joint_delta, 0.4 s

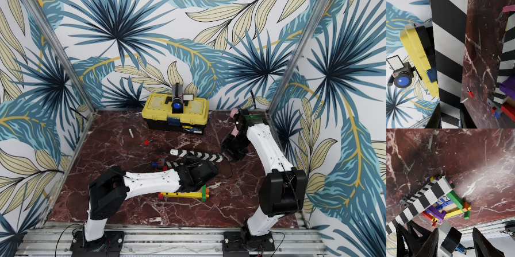R joints 6 95 87 -81 -19 47, 295 -217 183, -2 33 -94, -65 -72 -24, 40. L joints -66 116 83 -25 -60 51, 318 -60 147, 90 9 -43, -44 21 -87, 22. Camera -109 -63 898, 62 -1 -79, 0 -100 2

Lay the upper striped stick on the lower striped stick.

R466407448542524276501 L594517691208719527489
